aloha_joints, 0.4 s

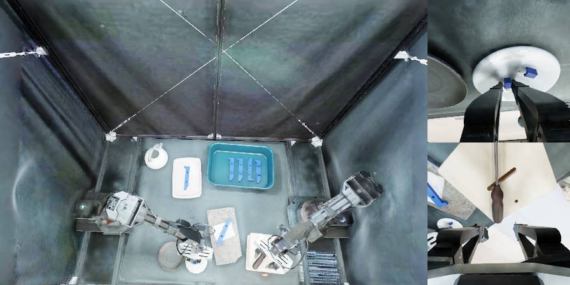R joints 33 -18 33 6 53 163, -204 -196 174, -27 24 -93, -67 -75 0, 46. L joints -17 25 12 -26 51 -85, -209 81 16, -35 5 -94, -13 -99 0, 8. Camera -219 19 1258, 45 -1 -89, 2 -100 2
[-0.298, 0.445, 0.212, -0.459, 0.888, -1.480, 0.13, 0.575, -0.318, 0.579, 0.107, 0.934, 2.849, 0.75]

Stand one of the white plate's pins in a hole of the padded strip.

[-0.298, 0.435, 0.203, -0.453, 0.905, -1.489, 0.03, 0.575, -0.318, 0.579, 0.107, 0.934, 2.849, 0.75]
